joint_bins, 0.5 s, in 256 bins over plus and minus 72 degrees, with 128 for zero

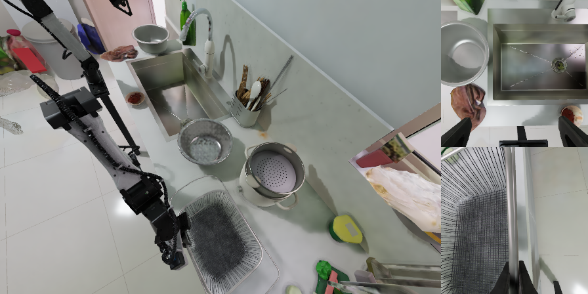R joints -77 77 32 -3 -4 23, 87 -639 306, 21 -64 -74, -95 3 -30, 9. L joints 13 76 98 -85 7 11, 269 349 547, 47 -2 -88, -1 -100 2, 94. Camera 101 -679 953, 35 39 -85, 85 -52 11

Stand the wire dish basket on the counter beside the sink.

128 128 128 128 127 128 0 128 128 128 128 128 128 255
